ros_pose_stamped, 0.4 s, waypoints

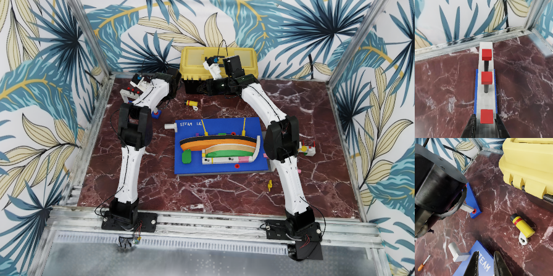R 514 70 175, 24 81 -53, 62 -55 -56, 15. L 510 334 103, 25 79 -56, 95 -30 -1, 18. Camera -179 10 979, 50 2 -87, 5 -100 1
right_pose: {position: {x: 0.5137, y: 0.0699, z: 0.1752}, orientation: {x: -0.840, y: -0.243, z: -0.260, w: 0.409}}
right_gripper: {position: 0.0152}
left_pose: {position: {x: 0.5104, y: 0.3336, z: 0.1028}, orientation: {x: -0.714, y: -0.520, z: -0.376, w: 0.279}}
left_gripper: {position: 0.0178}

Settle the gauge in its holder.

right_gripper: {position: 0.0141}
left_pose: {position: {x: 0.5105, y: 0.3346, z: 0.0898}, orientation: {x: -0.715, y: -0.521, z: -0.373, w: 0.279}}
left_gripper: {position: 0.0002}
